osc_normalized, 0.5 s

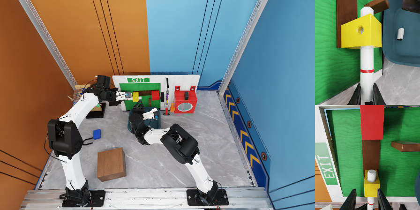R 465 40 194, 100 -4 0, 1 2 -100, 32. L 511 154 191, 52 -41 -75, -83 -4 -55, 18. Camera -123 -69 888, 64 0 -77, -1 -100 -1

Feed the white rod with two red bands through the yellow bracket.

[0.131, -0.001, -0.004, -0.004, 0.007, 0.010, 0.33, 0.002, -0.111, -0.003, -0.008, -0.001, -0.001, 0.75]
